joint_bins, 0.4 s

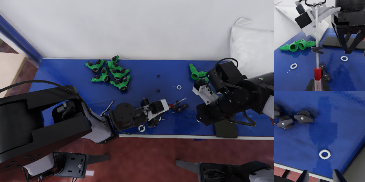R joints 20 77 47 -57 -2 -1, 198 -226 58, 2 6 -100, 37 -93 -4, 36. L joints -59 117 31 80 9 8, 218 -89 78, 38 -92 -13, -92 -37 -13, 10. Camera 58 0 549, 43 6 -90, 7 -100 -4

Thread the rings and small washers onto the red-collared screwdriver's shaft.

129 132 120 138 131 128 99 128 128 128 128 128 128 0
